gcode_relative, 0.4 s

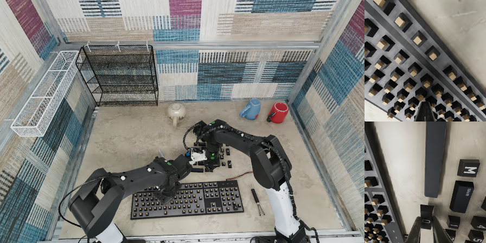R 310 -63 29, -18 3 -98, 98 -6 -19, 15. L 182 119 29, -3 1 -100, 74 -68 -3, 0. Camera -117 55 899, 63 0 -78, -2 -100 -2

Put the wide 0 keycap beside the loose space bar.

T1 G91 G1 X0.0 Y-0.2 Z-3.8 A0.1 B-0.1 C0.0 S0.0
